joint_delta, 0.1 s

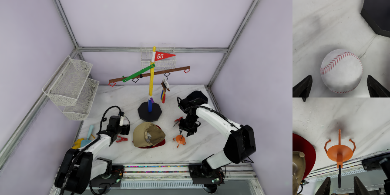R joints 25 88 72 -83 -12 49, 187 -178 136, -25 11 -96, -42 -91 1, 38. L joints -12 68 22 -2 0 1, 290 234 51, 65 -16 -74, -24 -97 0, 92. Camera -130 74 885, 64 -2 -77, -1 -100 1

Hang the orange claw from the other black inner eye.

R483518606420505475501 L498400555326499497500
